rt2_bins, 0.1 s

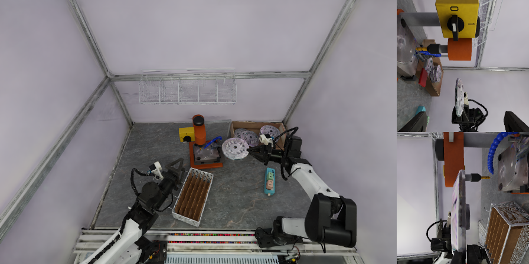R 321 -218 240, 41 91 -11, -2 -11 -99, 6. L 269 106 254, 80 -60 -2, 1 -1 100, 75. Camera -93 58 882, 66 -5 -75, -10 -99 -2

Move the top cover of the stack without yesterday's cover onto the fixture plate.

0 119 141 132 131 127 133 255 125 130 129 128 129 115 28
